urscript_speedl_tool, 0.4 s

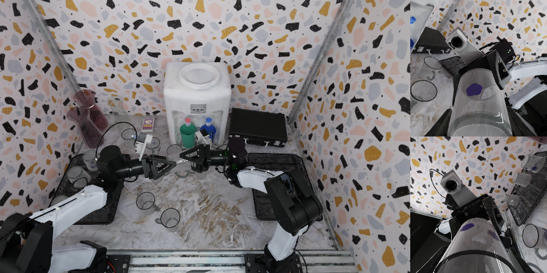R -52 618 421, -100 -5 -8, -6 97 23, 71. L -95 617 402, 96 2 28, 21 -71 -67, 65. Camera 872, 3 76 65, 100 -4 0

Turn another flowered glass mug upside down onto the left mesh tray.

speedl(in_tool([0.000, 0.000, 0.000, 0.00, 0.01, 0.00]), a=5) # right
rq_move(1) # right
speedl(in_tool([-0.002, 0.000, 0.000, 0.01, 0.01, 0.00]), a=5) # left
rq_move(129) # left
